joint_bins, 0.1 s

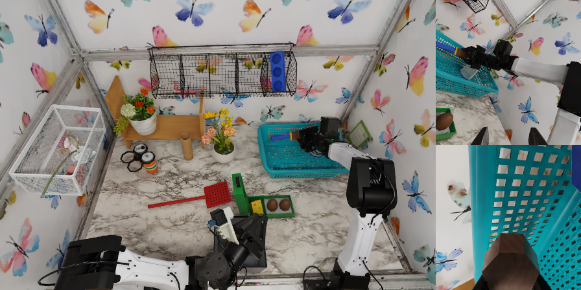R joints -2 121 85 -1 -19 77, 576 -299 108, 78 26 -57, -54 -16 -82, 34. L joints -89 78 30 58 -49 -43, 137 -47 260, 77 -63 12, -48 -45 75, 35. Camera -132 63 886, 65 -1 -76, -2 -100 -1

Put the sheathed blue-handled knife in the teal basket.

128 129 126 132 128 128 82 128 128 128 128 128 128 98
